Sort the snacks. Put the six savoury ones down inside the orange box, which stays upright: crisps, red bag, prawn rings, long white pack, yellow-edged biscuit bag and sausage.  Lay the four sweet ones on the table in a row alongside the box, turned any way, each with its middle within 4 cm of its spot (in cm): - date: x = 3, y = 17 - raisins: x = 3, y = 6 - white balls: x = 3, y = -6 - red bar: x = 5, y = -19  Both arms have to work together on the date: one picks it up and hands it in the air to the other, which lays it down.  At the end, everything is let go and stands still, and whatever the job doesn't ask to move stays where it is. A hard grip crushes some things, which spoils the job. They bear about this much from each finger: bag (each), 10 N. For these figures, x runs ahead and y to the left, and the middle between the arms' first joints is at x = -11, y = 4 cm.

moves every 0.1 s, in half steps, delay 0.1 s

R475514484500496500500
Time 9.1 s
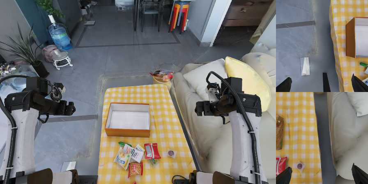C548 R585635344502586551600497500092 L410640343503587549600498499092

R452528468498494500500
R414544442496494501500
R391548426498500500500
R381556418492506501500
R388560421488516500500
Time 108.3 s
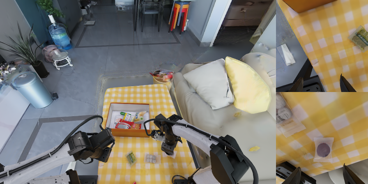C548 R548696320514599493548499588063 L457683306509596525595499468055

R506502499
hold
hold
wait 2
R509520494498502498500
R518540487493502497500
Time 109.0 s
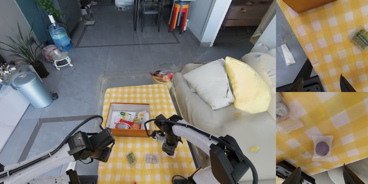C548 R549697320515599493548499588063 L457683306509596525595499468055

R523558482493502497500
R520568484493500497500
R514562485493498497500
R510552486493498497500
R503534495498498498500
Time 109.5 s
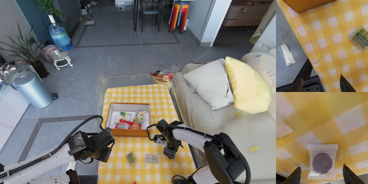C548 R552709317515599492548499587063 L457683306509596525595499468055

R497522505502498502500
R497512505500498500495
R500508500498498498495
R502506498498500498495
R502506498498500498495
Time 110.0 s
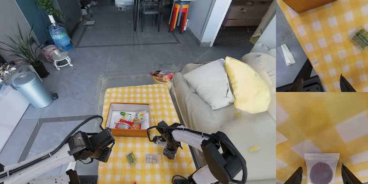C548 R552711318514599494548498588057 L457683306509596525595499468055

R501506496498500498495
R502504498498500498495
R502504498498500498495
R500502498498500498495
R500502498498500500495
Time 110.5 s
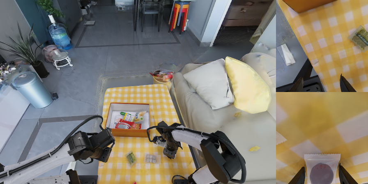C548 R552712318515599493548499588048 L457683306509596525595499468055

R500500500500500500495
R500500500500500500495
R498500500500500500495
R500500500500500500495
R500500500500500500495
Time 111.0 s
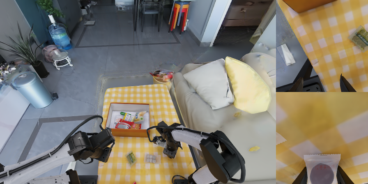C548 R552712318515599493548499588042 L457683306509596525595499468055

R498500500500500500495
R500500500500500500495
R500500500500500500508
R495484507502500502500
R490468514507500505500
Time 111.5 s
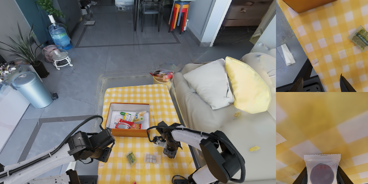C548 R552712318515599493548499588041 L457683306509596525595499468055

R487442519509500506500
R487418521509500506500
R488420514507500505500
R495436507505500503500
R497460505
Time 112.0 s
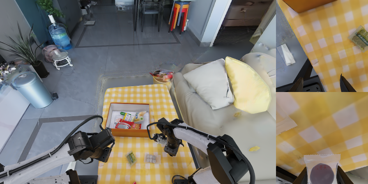C548 R552702318516598492548500588041 L457683306509596525595499468055

R494474509505500505500
R492480512507500505500
R492482512507500505500
R492482512507500505500
R492482510507500505500
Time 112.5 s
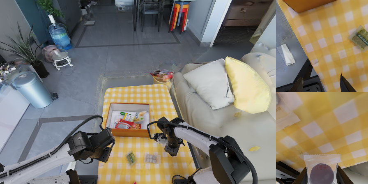C548 R552700318516598491548500588041 L457683306509596525595499468055

R494484509505500503500
R497492505
R498496502
hold
hold
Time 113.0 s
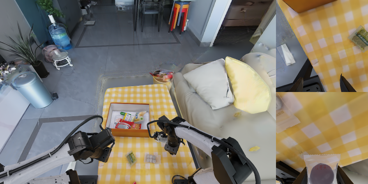C548 R552698319515599493548499588041 L457683306509596525595499468055

R494480509497508505500 L508498513503500491523
R489460516494516509500 L517496525503498483523
R470450524480540524500 L534488543510502455512
R450452517462558539500 L544484551516508434500
R429462513450570552500 L542488541521520423500
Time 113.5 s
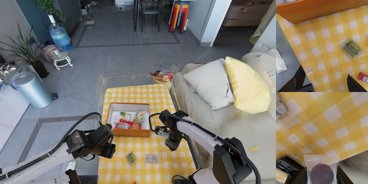C548 R551689323506599485560508579041 L464680314531589534593479471078

R412466510446574559500 L544498529521532423500
R403470501445578565500 L550512519519544425500
R398470496443580569500 L555518514519552427500
R394462499448580574500 L560516505524562429500
R392452507453580580500 L561510499528566430500
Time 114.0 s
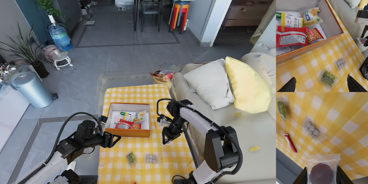C548 R539683326459585467577552537041 L474675329577546544564445446078

R389454504456578583500 L567506486535572437500
R387446494458576585500 L568512473537576445500
R389440494457574587500 L565512468544560462500
R394440489445570589500 L562512472548538475500
R401452481428558582500 L547512477533516490500
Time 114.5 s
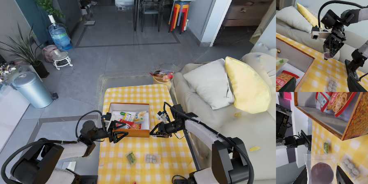C548 R519677334411546500546588514041 L489670334598495518515466407078

R400472488419552578500 L535512490518502499500
R414470495424542563500 L517498503514496499500
R429466501428534550500 L506494509512492498500
R458492502428526529500 L500498510508492499500
R485522505435518510500 L499500506506494499500
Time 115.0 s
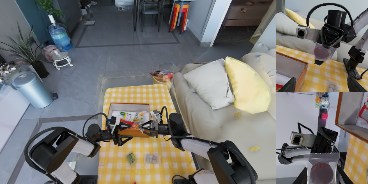C548 R504665335401508512508600497041 L494671332599493514512471405078

R501538504453512498500 L499500506506496501500
R502532498473506499500 L499500504506496501500
R501530494483504497500
R499530492487502496500
R499524494491500497500
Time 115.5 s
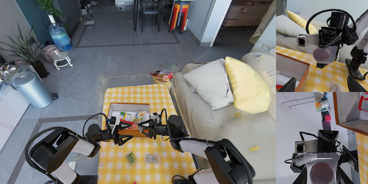C548 R504668336402511516507597479041 L494671332598493516514473405078

R499514496
R500506498
hold
hold
hold
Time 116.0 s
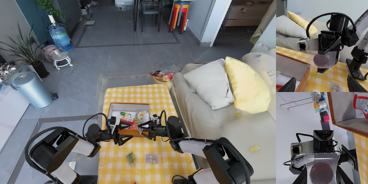C548 R504670336402512516508597476041 L494671333598493516514474404078

L527498501500502498500
L553494503500506498500
L573492509
L575490519
L551498521498494500500
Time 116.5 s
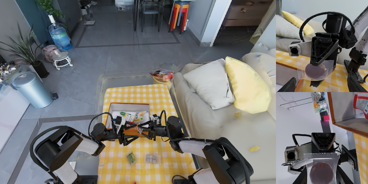C548 R504670336402512516508597476041 L503670332599493511509474404078

L529506523498490500500
L517504513500494500495
L510504508500498500495
L505502505500500500495
L505502503500500500495
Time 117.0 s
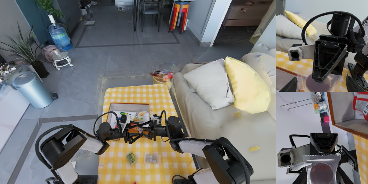C548 R504670336402512517508597476041 L507671334598493516514473405073

L505500503500500500495
L504500501500502500495
L504500501500502500495
L504500499500502500495
L502500498500502500495
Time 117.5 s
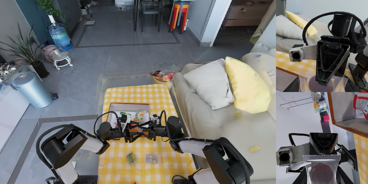C548 R504670336402512516508597477041 L508671335598493516514473405064

L502500498500502500495
L502500498500502500495
L501500496500502500495
L501500496500502500495
L501500496500502500495
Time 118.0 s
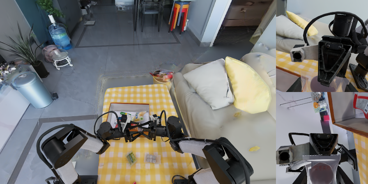C548 R504670336402512515508597477041 L508671336598493517515473405059

L501500496500502500495
L501500496500502500495
L501500496500502500508
L501500496
hold
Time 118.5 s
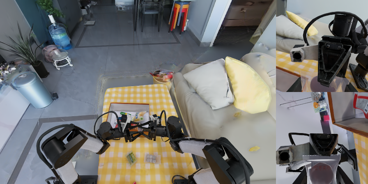C548 R504670336402512515508597477041 L508671336598493517515473405059

hold
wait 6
R500500500500500500516
R500500500500500500516
R500500500500500500509
L493500516500494500500
